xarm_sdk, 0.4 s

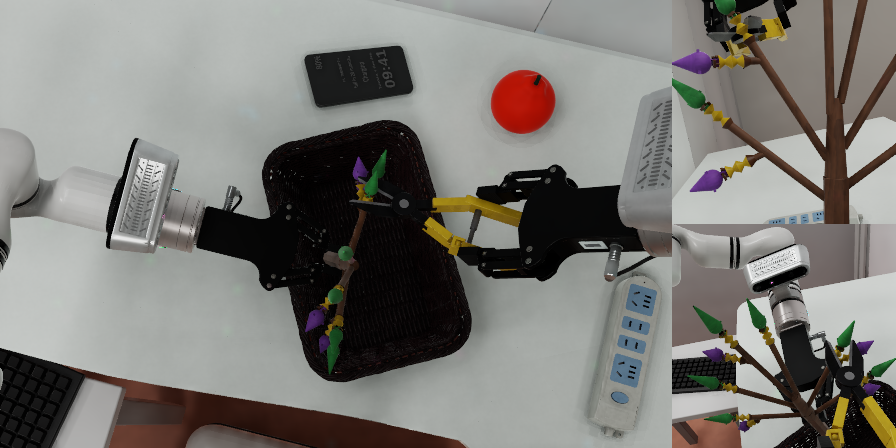R 327 -83 378, -4 71 -70, 98 -9 -15, 50. L 299 41 221, 3 -98 -18, -98 0 -20, 15. Camera 145 -1 1005, 24 6 -97, 24 -97 0
right.set_servo_cartesian([327.0, -82.6, 377.8, -167.7, -44.0, 76.1])
right.set_gripper_position(688)
left.set_servo_cartesian([299.4, 41.3, 221.1, -131.4, -74.5, -137.8])
left.set_gripper_position(203)

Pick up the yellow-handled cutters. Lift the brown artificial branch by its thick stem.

right.set_servo_cartesian([302.8, -101.6, 392.0, -180.3, -43.6, 87.7])
right.set_gripper_position(637)
left.set_servo_cartesian([299.8, 41.7, 221.3, -131.5, -74.5, -137.7])
left.set_gripper_position(0)
